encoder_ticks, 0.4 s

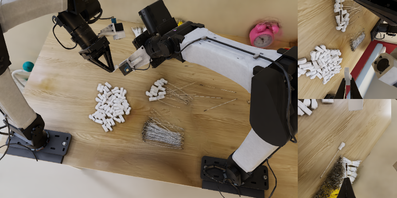R joints 46 102 74 -26 -4 -95, 314 30 128, 37 48 -80, 49 63 60, 0. L joints -18 103 78 -80 45 20, 227 111 142, -40 -62 -68, -35 -58 74, 9. Camera -102 -63 704, 40 6 -91, 16 -99 0
2571,3203,2888,1756,2008,962,0,1842,3226,2936,1138,2563,2273,9

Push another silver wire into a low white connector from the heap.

2610,3176,2894,1769,2002,963,0,1846,3213,2943,1119,2575,2272,0
